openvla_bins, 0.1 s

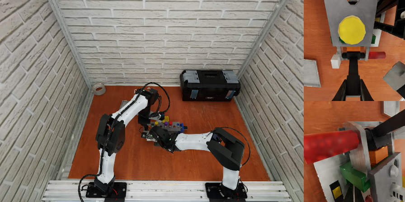R 32 208 931, -24 -4 97, 18 -98 0, 3. L -50 131 887, -10 63 77, 1 78 -63, 20. Camera 895, 1 -62 -78

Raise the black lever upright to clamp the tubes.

128 128 128 128 128 128 8 130 128 127 128 128 129 44
